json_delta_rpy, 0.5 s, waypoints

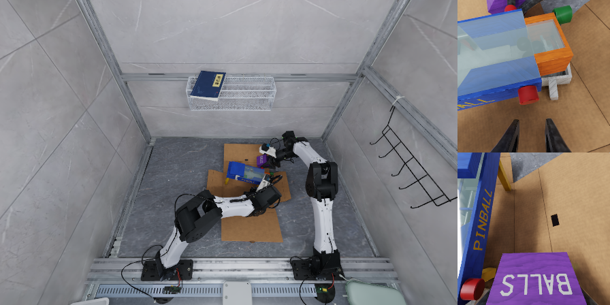R 498 -130 68, 6 77 -64, 100 -9 -2, 57. L 328 -92 55, 74 -15 -66, -37 -91 -20, 26. Camera -114 64 889, 64 -1 -77, 0 -100 1

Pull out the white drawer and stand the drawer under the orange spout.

{"right": {"position": {"x": 3.1, "y": -0.7, "z": 16.3}, "rotation": {"roll": 0.0, "pitch": -2.3, "yaw": 0.0}, "grip": 0.50}, "left": {"position": {"x": -1.7, "y": -5.4, "z": 23.0}, "rotation": {"roll": -2.3, "pitch": -0.5, "yaw": -1.8}}}
